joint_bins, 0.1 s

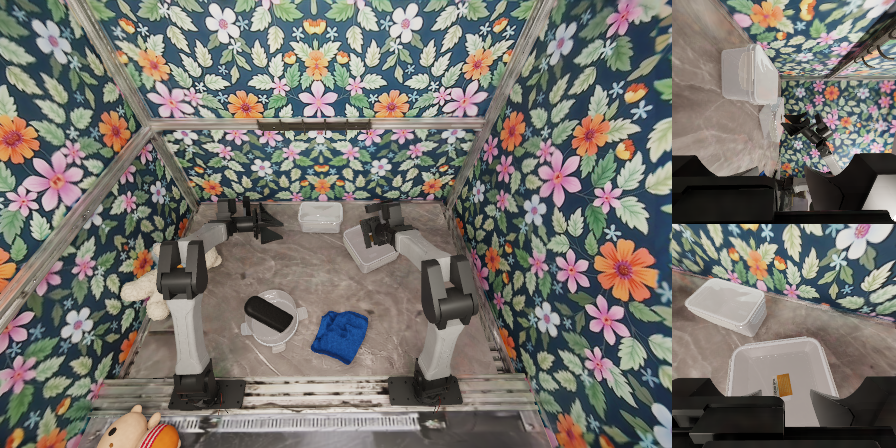R joints 10 109 76 -12 -7 -7, 475 -209 91, 67 23 -70, 33 -94 0, 74. L joints 1 131 95 -6 74 -50, 476 138 145, 21 -96 -18, 5 -18 98, 69. Camera -115 -54 906, 63 -1 -77, -1 -100 0

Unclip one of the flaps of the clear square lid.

133 127 127 127 130 131 255 128 128 128 128 128 128 238
